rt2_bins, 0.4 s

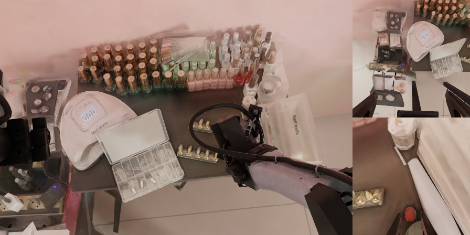R 351 -162 21, 54 -26 -80, -42 -91 0, 24. L 278 281 317, 46 1 -89, 3 -100 1, 92. Camera 42 36 823, 45 -4 -89, -9 -100 0

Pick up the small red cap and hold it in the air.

0 128 128 127 128 131 128 189 128 128 128 128 128 128 0
